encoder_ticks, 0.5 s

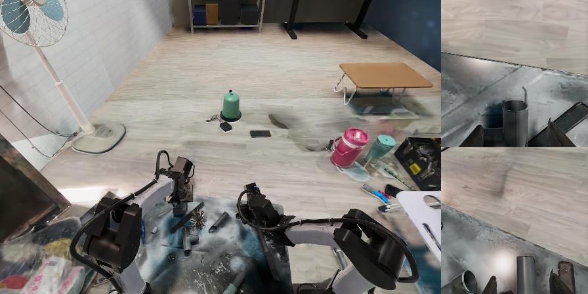R joints 45 95 37 20 15 23, 324 -49 57, 73 36 -59, 33 -93 -16, 42. L joints -19 102 69 -43 -5 -20, 361 204 55, 27 0 -96, 4 -100 1, 52. Camera -84 55 848, 68 -2 -73, -3 -100 0
2555,3132,2473,2274,2221,2308,42,1836,3214,2838,1563,1993,1820,52

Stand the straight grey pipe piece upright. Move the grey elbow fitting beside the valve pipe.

2562,3191,2447,2349,2223,2310,42,1835,3236,2792,1624,1996,1829,51
